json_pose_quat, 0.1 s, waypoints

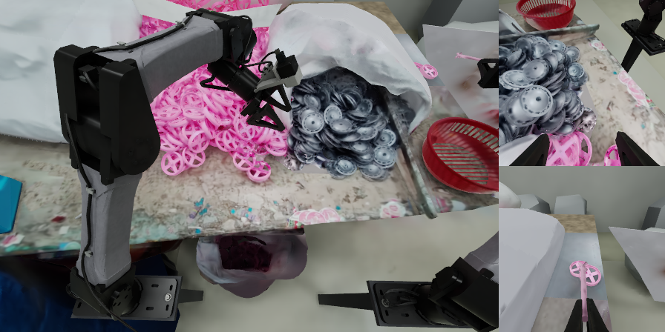R 597 -619 157, 98 5 -18, 6 -100 0, 5. L 367 -18 164, -27 -78 -56, -95 32 1, 65. Camera 6 52 522, 53 1 -85, 2 -100 0
{"right": {"position": [0.597, -0.619, 0.157], "rotation": [0.016, -0.767, -0.023, -0.642], "gripper": 0.005}, "left": {"position": [0.367, -0.018, 0.164], "rotation": [0.384, 0.519, -0.715, 0.271], "gripper": 0.065}}

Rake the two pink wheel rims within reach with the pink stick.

{"right": {"position": [0.658, -0.640, 0.110], "rotation": [0.014, -0.774, -0.003, -0.632], "gripper": 0.000}, "left": {"position": [0.367, -0.019, 0.162], "rotation": [0.383, 0.519, -0.714, 0.272], "gripper": 0.066}}
